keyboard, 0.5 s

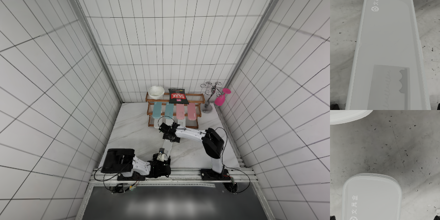R 55 825 392, 4 96 29, 97 3 -24, 91. L -11 870 258, 31 57 76, 95 -11 -30, 90. Camera 889, 0 76 65, 100 0 0

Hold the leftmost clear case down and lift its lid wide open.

R> a24 f8 k1 e1
